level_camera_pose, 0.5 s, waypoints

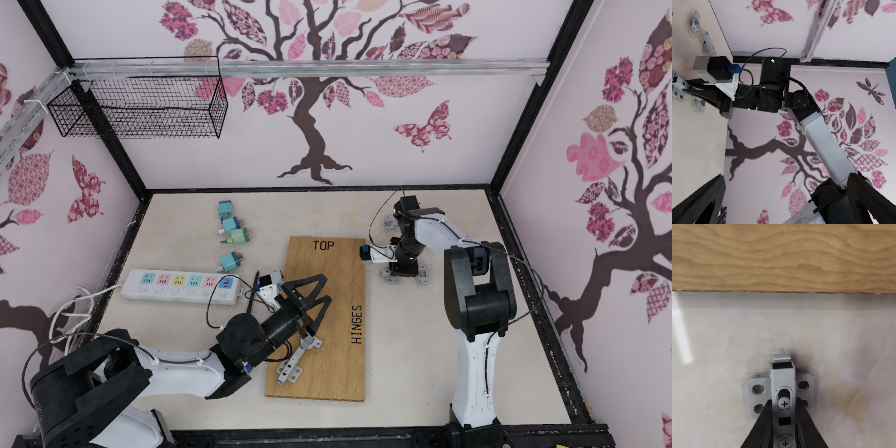R 151 856 538, -18 98 10, 4 -9 100, 17. L -32 677 377, 75 -9 66, -10 -100 -3, 90. Camera 883, -1 77 63, 100 1 0
R538714384482598510504491600017 L492669344575491566490400497090

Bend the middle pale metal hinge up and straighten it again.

R540716387485598515505485599000 L492668344574488566488401496090
